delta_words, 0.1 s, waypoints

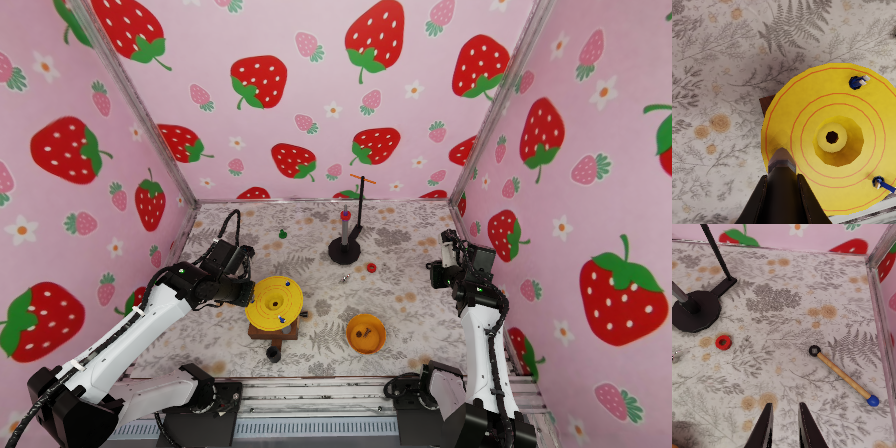R 286 690 419, -9 66 75, 99 0 11, 20. L -254 711 347, 12 92 36, 96 -2 -27, 22. Camera 898, -1 77 64, 100 1 0

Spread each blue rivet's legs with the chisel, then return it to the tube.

R left 1 down 1 away 1 tipaway 0 open 1 L left 4 down 13 near 3 tipnear 2 tipleft 1 close 9
